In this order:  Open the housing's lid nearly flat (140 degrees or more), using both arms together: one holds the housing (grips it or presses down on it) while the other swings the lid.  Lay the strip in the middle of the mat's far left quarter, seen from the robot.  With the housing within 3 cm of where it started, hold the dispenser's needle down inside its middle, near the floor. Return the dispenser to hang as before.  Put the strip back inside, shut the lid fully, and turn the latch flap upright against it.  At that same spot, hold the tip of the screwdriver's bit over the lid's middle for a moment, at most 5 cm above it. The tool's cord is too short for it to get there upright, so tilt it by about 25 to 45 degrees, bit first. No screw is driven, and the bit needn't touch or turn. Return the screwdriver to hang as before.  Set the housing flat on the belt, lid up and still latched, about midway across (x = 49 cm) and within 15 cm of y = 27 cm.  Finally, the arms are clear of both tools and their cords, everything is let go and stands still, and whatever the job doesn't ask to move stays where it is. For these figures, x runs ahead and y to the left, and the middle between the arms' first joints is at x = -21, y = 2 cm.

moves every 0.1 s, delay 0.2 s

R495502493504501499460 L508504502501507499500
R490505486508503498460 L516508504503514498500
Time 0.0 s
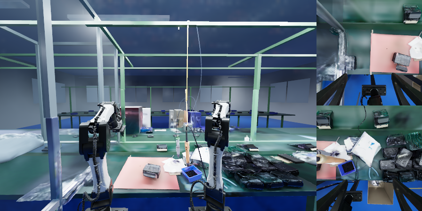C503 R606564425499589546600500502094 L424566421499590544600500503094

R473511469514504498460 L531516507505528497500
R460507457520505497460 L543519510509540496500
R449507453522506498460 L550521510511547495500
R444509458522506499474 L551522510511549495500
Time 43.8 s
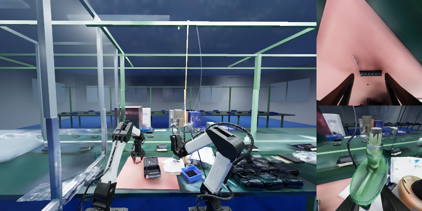C503 R543594445523526594597500476037 L455637453499600500578501562066

L500507502
L500505501
L500502500
hold
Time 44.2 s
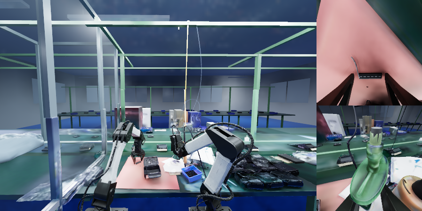C503 R543594445523526594597500476037 L455639454499600500578501562066

hold
L500501500
L500503499
L500505500
L500506499
L500500500
hold
L500499500
L500498501
L500497501
L500496501
L499495501
L499495500
L499494500
L500493500
L500492500
L499491500
L499490499
L499489499
L499489499501500500480
L499489499501500500480
L499489499501500500489
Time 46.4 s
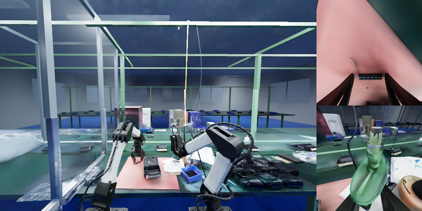C503 R542594445523526594597500476037 L455639454499600500578501562057

L499489499501500500494
L499489499501500500494
L499490499501500500494
R500501492499501499500 L498478497499500500504
R499502484 L496467496498500500500
R499503472499502497500 L496448496497500501500
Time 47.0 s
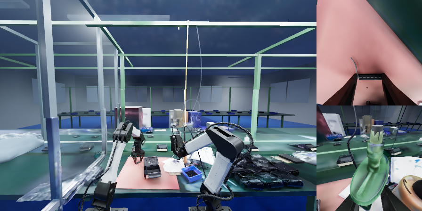C503 R542594445523526594597500476037 L455639453499600499578502562052

R502500462499505497500 L496434498497501501500
R501499459499504500500 L497429504503501501500
R499502461498502502500 L498431506508501500500
R490519464489492513500 L503443498510503500500
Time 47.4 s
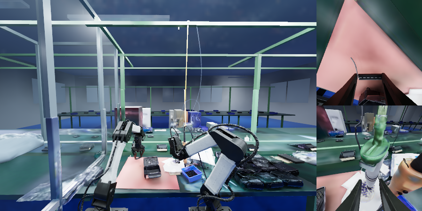C503 R538596436520528594598498480037 L456623456499600500578501562052

R480532467481483524500 L508452494511505500500
R470533470479477532500 L524469475505510501500
R461531470479473536500 L541485457499516501500
R458528471479471537500 L551500443494520502500
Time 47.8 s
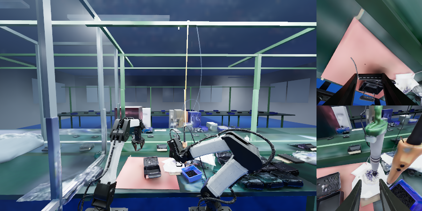C503 R532601426501541591599515492037 L458608455501599511580493560052

R458524471480470537500 L553505439492521502500
R456519470481469538500 L550504440492520501500
R453512470484468540500 L549502440492519501500
R455503475488472538500 L547505444493518500500
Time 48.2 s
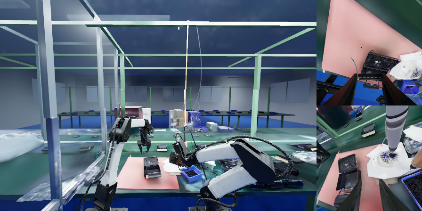C503 R524613418465556576589546507037 L476609437500600503592498540052

R460495481492475535500 L545509447493517500500
R472495489495483524500 L531519466496509499500
R484498495498491515500 L519525484500503498500
R489492499502495510500 L509529497503498497500
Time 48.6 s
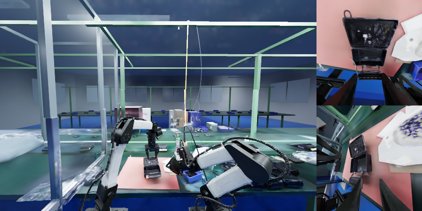C503 R517621412438554556570570510037 L491612420499600496598502519052

R493489501503497507500 L506528506505497497500
R494486503504498506500 L506518506504497497500
R495486504505498505500 L504509506504497497500
R495487504505498505500 L504504506503498498500
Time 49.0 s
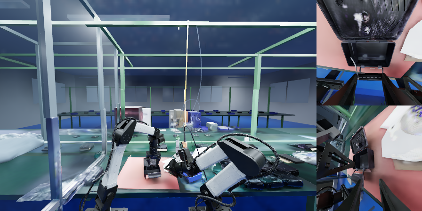C503 R515622410434553553567574510037 L491622416498600493598503519052

R496487504505498504500 L503502505503498498500
R497490503504499503500 L504499506503498498500
R498493501503499502500 L504499505503498498500
R498495501 L503499505503498498500
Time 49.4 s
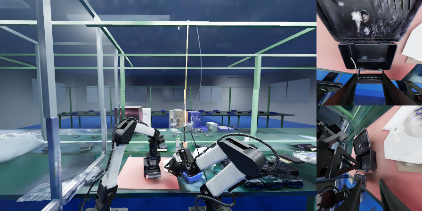C503 R515620411432550553564575512037 L491623416499600493598503519052

R499497500 L503499505503498498500
L503499504502498499500
L502498503
L501498502
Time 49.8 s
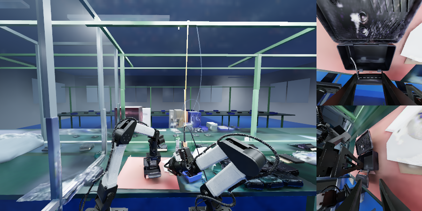C503 R514619411431548554563576514037 L492623417500600494598502520052

L501498502
L501498502
L501498502
L500498502
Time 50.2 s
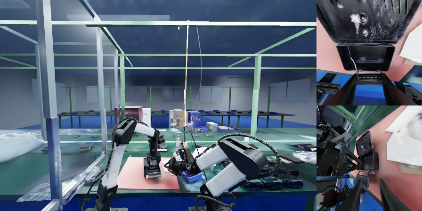C503 R514619411431547554563576514037 L492623417500600495598501521052

L501499502
L501499502
L501498502
L500499502
L501499502
L500499501
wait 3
R501500500500500500463 L500503500500501500500
R501500501500500500463 L501506499
R500500500500500499484 L501506500
L500508500500502500500
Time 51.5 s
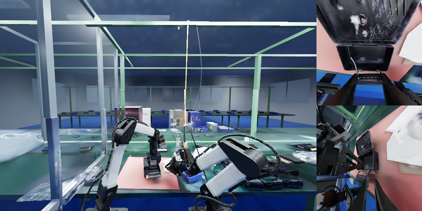C503 R514619411431547554563576514000 L492623417500600495598501521052

L500511499
L499513498
L498516497
L496519495498502502500
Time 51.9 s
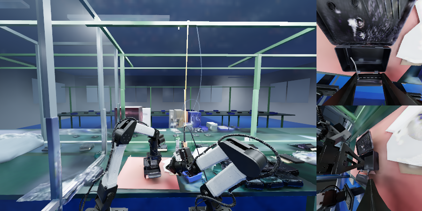C503 R514619411430547554563576515000 L493623419502600497598499521052

L495520494498502502500
L495521494497502502500
L496521495497502502500
L496520495497502502500
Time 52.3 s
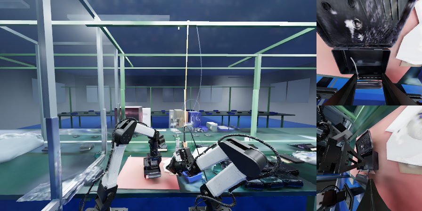C503 R514619411431548554564576514000 L493625419502600498598498521052

R500498501 L495523494497502503500
R500498502 L494525494497502503500
R499498502 L494525494496502503500
R499498501 L494524494496502503500
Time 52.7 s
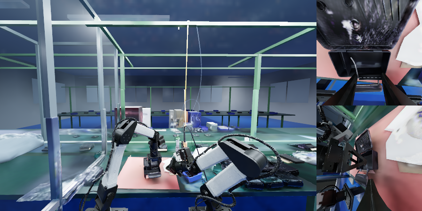C503 R515619411431548554564576514000 L494627419503600499598497521052

R499498501 L495524494496502504500
R499498501 L494524492495502504500
R499498501 L493523492495502504500
R499498501 L492523491495502505500
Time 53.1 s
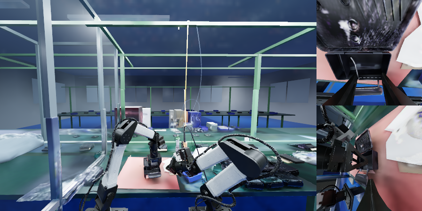C503 R515619411431548554564576514000 L494627420504600500598496521052

R500498502 L492523491495502505500
R499498501 L493522491495502505500
L492522492494502505500
L494518493495502504500
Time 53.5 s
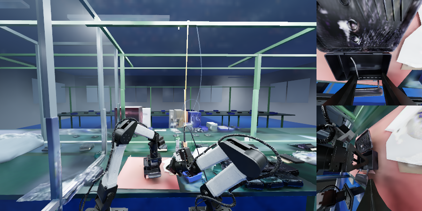C503 R514619411431548554564576514000 L494629419504600500598496521052

L496511495497501502500
L499503497
hold
hold
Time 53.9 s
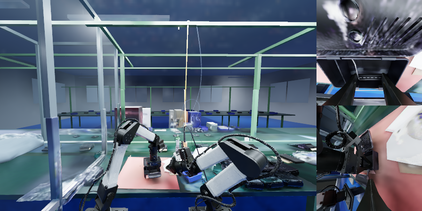C503 R514619411431548554564576514000 L492634417500600495598501520052

hold
L500501500
L500504500
L501506500
L501508500
L501506500
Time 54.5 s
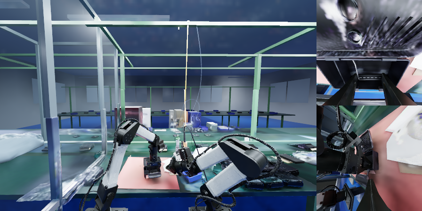C503 R514619411431548554564576514000 L492634417500600496598501520052

L500506499
L499504498
L499503498
L499503498
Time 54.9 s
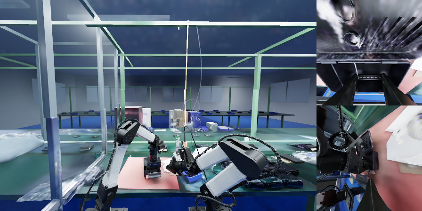C503 R514619411431548554564576514000 L492635418501600496598500520052

L500502499
L500502499
L500502499
hold
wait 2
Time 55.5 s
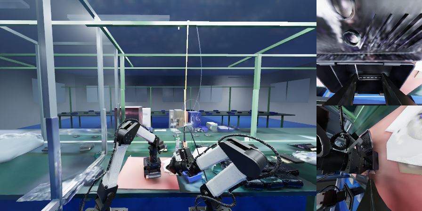C503 R514619411431548554564576514000 L492636417500600496598501520052

L500500499500500500514
L500500499500500500508
hold
hold
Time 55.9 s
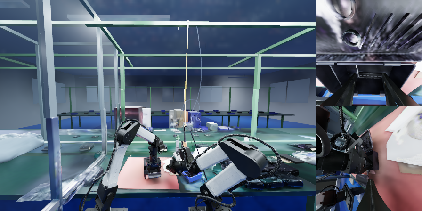C503 R514619411431548554564576514000 L492636417500600496598501520062

hold
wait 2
R498501507498501500500 L499491500499500500500
R495502515497502499500 L497482500
R489507522493503497500 L494466498497500502500
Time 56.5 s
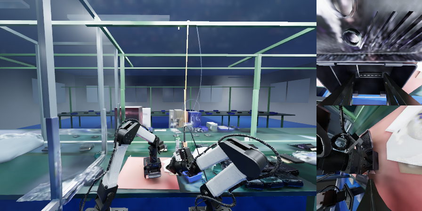C503 R514619411431548554564576514000 L492636417500600496598501520060

R486509526492503496500 L492450497496500503500
R484504519495500498500 L493440504499504498500
R482500509498496500500 L492437508500509494500
R482500499499495500500 L497447521508524479500
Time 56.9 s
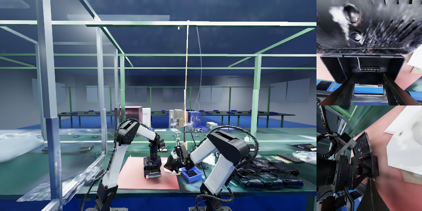C503 R510621419434555551567574507000 L493628419499600495598502519060

R482502497499494500500 L506457534516538466500
R483505497498495499500 L505468535518546459500
R485509499497496498500 L505476535519551457500
R490512501496497498500 L505479531519552457500
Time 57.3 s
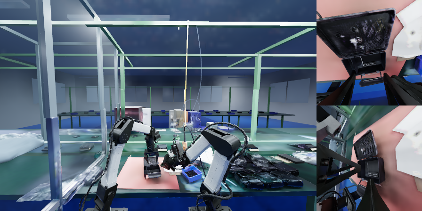C503 R504620419431555547567574510000 L489618427520598499598480496060

R495515502496499497500 L505478527519553457500
R499516501496500497500 L504482523518552457500
R500515500496500498500 L502482522516551457500
R501513499497500498500 L500478517514546460500
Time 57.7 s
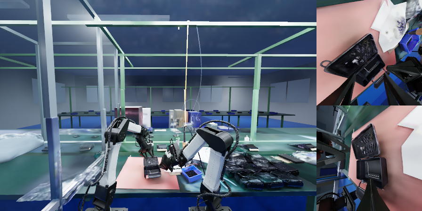C503 R502624420432559544568572509000 L485617437554584494573450453060

R501511499497500498500 L498476511512541464500
R501510499497500498500 L501480507511531473500
R502511499497500498500 L503485506510522481500
R502512498497500498500 L504486499506513487500
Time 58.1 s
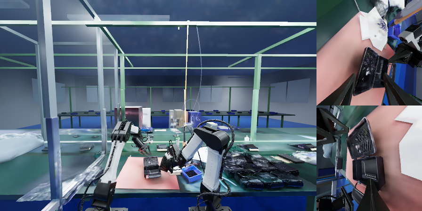C503 R502626420433561542570571507000 L482618448571568479532444424060

R503513497497500498500 L504485497502507491500
R503512497 L504485495499503493500
R504511498 L503486496497501494500
R504510497 L503487497497500494500
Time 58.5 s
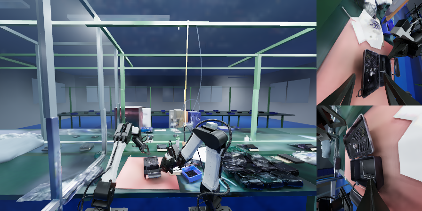C503 R502628420434562541570571506000 L482617449572565476519448417060

R504509496 L503487497496500494500
R504509495 L503490497497499495500
R504510495 L501493497497499497500
R505510495 L501497497497499499500
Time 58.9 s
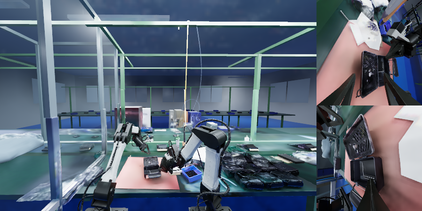C503 R501628420433562542570571507000 L483615448574562475517447417060

R504510495 L500498498
R504510494
R504509494
R503507495
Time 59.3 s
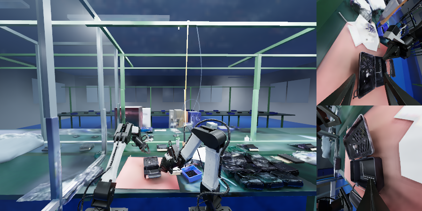C503 R501629420434562542570571506000 L483614447575560474516444419060

R503506496
R503506496
R503506496
R503506496
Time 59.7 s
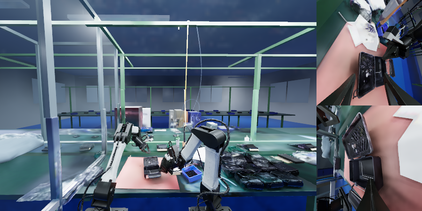C503 R502629420433562542570571507000 L483614448575560474516445418060

R503506496
R503506497
R503506497
R503506497
R503506497
R503506497
R503505497
R503505497
R503505497
R502505497
R502505497
R502504498
R502504498 L500510501501501500500
R502504498 L500518502502501500500
R502504498 L501529502503501500500
R502504498 L502537501505501500500
